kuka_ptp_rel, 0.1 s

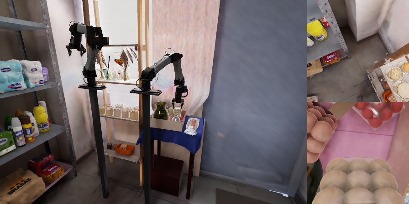R joints -25 155 84 -24 3 -33, 333 -397 -219, -11 0 -99, 13 -99 -1, 61. L joints 67 53 65 -64 1 1, 95 448 248, 25 55 -80, 91 -41 0, 92. Camera -947 -620 260, 90 32 -31, 33 -94 0

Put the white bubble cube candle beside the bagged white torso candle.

R: PTP_REL {A1 0.98, A2 -5.65, A3 -4.37, A4 0.73, A5 0.10, A6 1.37}
R: GRIP(55.6)
